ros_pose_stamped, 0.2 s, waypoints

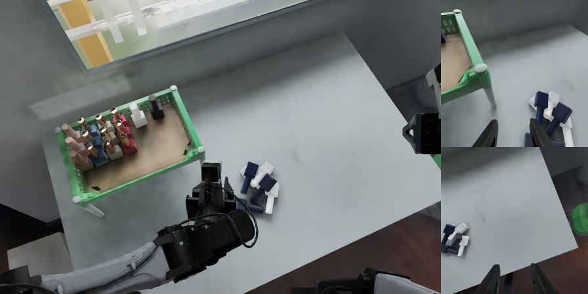R 283 -355 321, 48 2 -88, 0 -100 -2, 35. L 249 20 164, 86 -16 -48, -13 -99 9, 36. Camera 31 23 878, 39 -2 -92, -5 -100 0
right_pose: {position: {x: 0.2826, y: -0.3554, z: 0.3210}, orientation: {x: -0.969, y: 0.001, z: -0.248, w: 0.009}}
right_gripper: {position: 0.0353}
left_pose: {position: {x: 0.2493, y: 0.0198, z: 0.1641}, orientation: {x: 0.861, y: -0.035, z: 0.502, w: 0.074}}
left_gripper: {position: 0.0360}

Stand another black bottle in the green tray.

right_pose: {position: {x: 0.2826, y: -0.3554, z: 0.3211}, orientation: {x: -0.969, y: 0.001, z: -0.248, w: 0.009}}
right_gripper: {position: 0.0360}
left_pose: {position: {x: 0.2401, y: -0.0136, z: 0.1321}, orientation: {x: 0.867, y: -0.094, z: 0.470, w: 0.139}}
left_gripper: {position: 0.0364}
